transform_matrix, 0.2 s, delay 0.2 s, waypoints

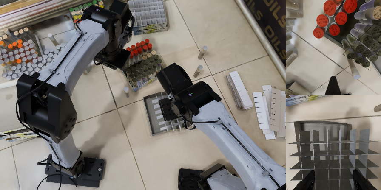R 224 -93 121, 20 0 -98, 37 -92 8, 63. L 343 126 129, -2 0 -100, -34 -94 1, 0. Camera 35 -3 810, 30 3 -95, 11 -99 0
right matrix: 0.906 0.374 0.199 0.224 0.383 -0.924 -0.003 -0.093 0.183 0.079 -0.980 0.121; gripper: 0.063
left matrix: 0.940 -0.340 -0.017 0.343 -0.340 -0.940 0.000 0.126 -0.016 0.006 -1.000 0.129; gripper: 0.000

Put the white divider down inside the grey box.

right matrix: 0.915 0.347 0.205 0.219 0.364 -0.930 -0.047 -0.084 0.174 0.118 -0.978 0.119; gripper: 0.053
left matrix: 0.941 -0.339 -0.019 0.343 -0.339 -0.941 0.001 0.126 -0.018 0.006 -1.000 0.129
